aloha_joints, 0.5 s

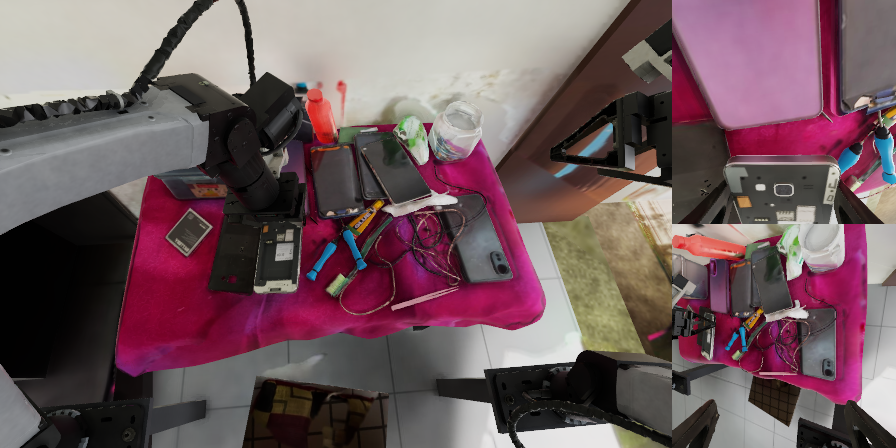R joints -7 70 79 -80 -28 -1, 243 -303 251, 34 42 -84, 4 -90 -43, 93. L joints -41 118 89 -56 12 -34, 284 55 50, -7 -22 -97, -13 -97 23, 70. Camera 46 1 558, 41 -6 -91, -8 -100 4
[-0.719, 2.051, 1.550, -0.975, 0.210, -0.588, 0.75, -0.131, 1.228, 1.374, -1.395, -0.481, -0.012, 1.00]

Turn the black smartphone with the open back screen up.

[-0.589, 1.755, 1.208, -0.563, 0.739, -0.624, 0.63, 0.120, 1.058, 0.848, -0.780, -0.962, 0.494, 1.00]
